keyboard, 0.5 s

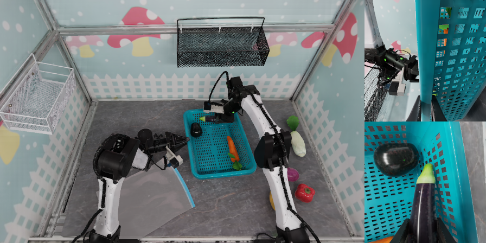R 163 795 656, -42 88 20, 7 -19 98, 34. L 16 785 524, 98 0 22, 0 100 -1, 12. Camera 887, 0 78 63, 100 0 0

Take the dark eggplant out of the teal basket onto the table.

R> d48 r45 s13 e18 l1 x6 L> x10
